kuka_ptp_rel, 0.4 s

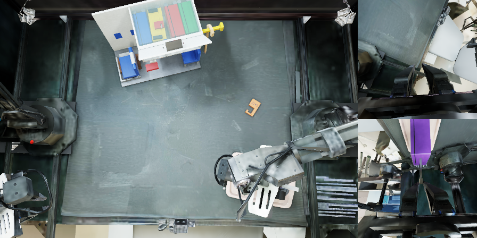R joints 19 5 1 26 117 38, -169 -250 244, -17 -65 -74, 97 -24 -2, 10. L joints -87 -26 36 27 76 -123, -227 367 186, -5 -45 -89, -86 -44 27, 19. Camera -112 0 867, 17 1 -99, 1 -100 -1

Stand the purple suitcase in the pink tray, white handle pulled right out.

R: PTP_REL {A1 -0.07, A2 0.04, A3 0.75, A4 0.28, A5 0.19, A6 0.40}
R: GRIP(0.0)
L: GRIP(20.3)
